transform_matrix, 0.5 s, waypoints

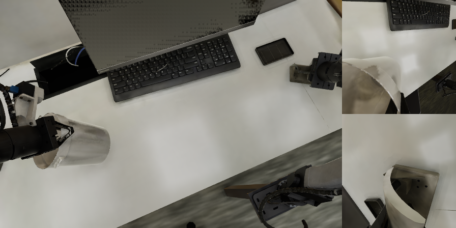R 297 -563 36, 42 -24 -88, -74 47 -48, 25. L 348 157 207, 17 -53 -83, -20 -84 50, 6. Camera 142 -8 761, 26 -11 -96, -39 -92 0
right matrix: -0.525 -0.743 0.416 0.297 -0.851 0.468 -0.237 -0.563 -0.018 -0.479 -0.878 0.036; gripper: 0.025
left matrix: 0.965 -0.200 0.172 0.348 -0.080 -0.845 -0.529 0.157 0.252 0.497 -0.831 0.207; gripper: 0.006

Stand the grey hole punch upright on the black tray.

right matrix: -0.531 -0.721 0.445 0.307 -0.847 0.457 -0.270 -0.564 -0.009 -0.521 -0.854 0.070; gripper: 0.019
left matrix: 0.986 -0.138 0.093 0.334 -0.043 -0.751 -0.659 0.167 0.161 0.646 -0.746 0.207; gripper: 0.000
